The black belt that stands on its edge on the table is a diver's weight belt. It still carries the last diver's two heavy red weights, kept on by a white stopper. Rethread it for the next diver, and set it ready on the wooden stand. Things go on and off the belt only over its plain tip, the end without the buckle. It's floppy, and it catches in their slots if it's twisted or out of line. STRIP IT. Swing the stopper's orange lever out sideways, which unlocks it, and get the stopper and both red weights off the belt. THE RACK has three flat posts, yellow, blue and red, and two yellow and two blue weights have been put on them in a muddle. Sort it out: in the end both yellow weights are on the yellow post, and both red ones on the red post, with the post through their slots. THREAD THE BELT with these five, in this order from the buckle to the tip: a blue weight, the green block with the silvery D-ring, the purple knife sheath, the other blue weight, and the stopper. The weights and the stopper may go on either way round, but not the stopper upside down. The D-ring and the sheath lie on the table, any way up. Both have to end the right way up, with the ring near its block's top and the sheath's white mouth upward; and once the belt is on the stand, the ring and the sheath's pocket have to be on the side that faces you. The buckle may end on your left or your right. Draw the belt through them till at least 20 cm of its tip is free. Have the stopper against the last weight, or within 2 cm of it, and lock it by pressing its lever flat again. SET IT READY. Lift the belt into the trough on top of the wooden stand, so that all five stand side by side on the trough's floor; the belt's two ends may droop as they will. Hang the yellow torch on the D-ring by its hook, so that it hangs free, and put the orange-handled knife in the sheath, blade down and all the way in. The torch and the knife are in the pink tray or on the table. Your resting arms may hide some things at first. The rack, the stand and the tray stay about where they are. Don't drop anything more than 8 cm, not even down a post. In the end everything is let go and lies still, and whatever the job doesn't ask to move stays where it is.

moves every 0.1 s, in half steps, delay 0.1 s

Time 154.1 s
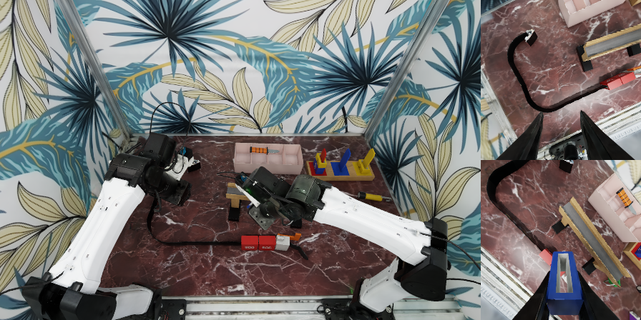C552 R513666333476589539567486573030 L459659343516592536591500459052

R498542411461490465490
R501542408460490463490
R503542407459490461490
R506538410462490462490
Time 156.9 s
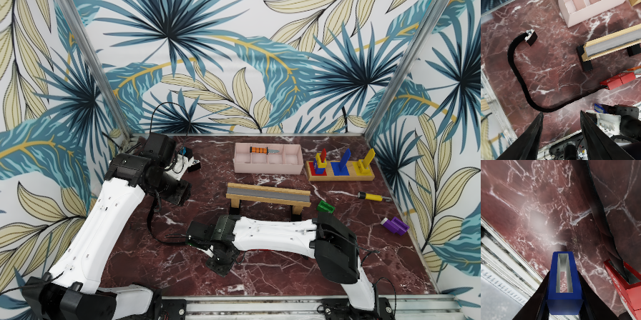C552 R489706307494600501551502586030 L459659343516592536591500459052

R576516473487500464490
R572512475487500466490
R566508477488500468490
R559504480491500474490
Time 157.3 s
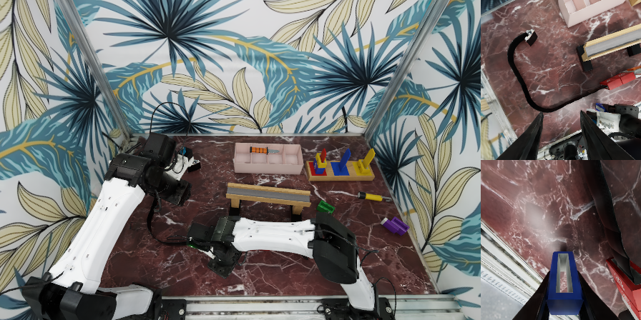C552 R491708306497600499551502586030 L459659343516592536591500459052

R550502485492500477490
R543500488494500481490
R533498490496500486490
R524498494498502490490
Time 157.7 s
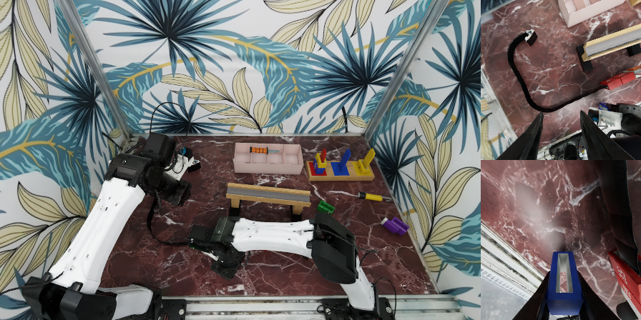C552 R496708304505600496551501586030 L459659343516592536591500459052

R515498495499502492490
R510498498
hold
hold
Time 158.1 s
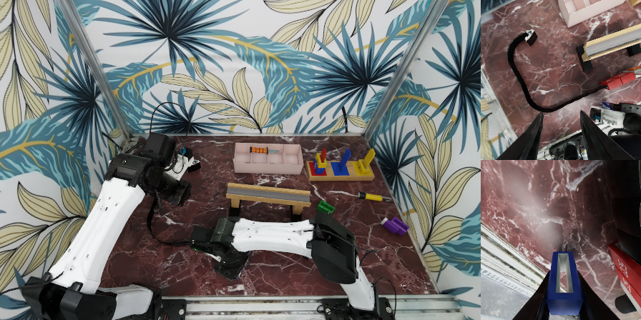C552 R498708303509600495551500586030 L459659343516592536591500459052

R496498502
R496498502
R496498502
R496498502
R496498502
R496498502
R496498502
R496498502
R497510499501498502490
R499522498500496504490
R499532498
R503538497
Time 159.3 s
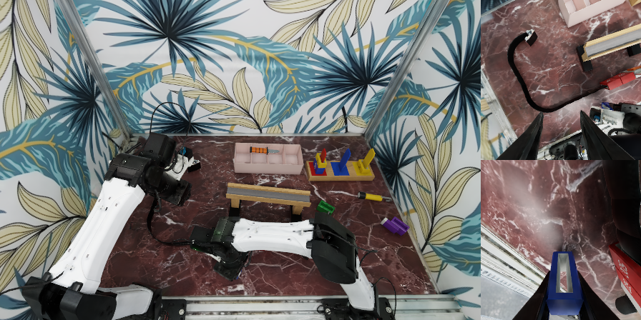C552 R498710304508600495552500586030 L459659343516592536591500459052

R503532497
R502528499500498500490
R504522498
R504518498
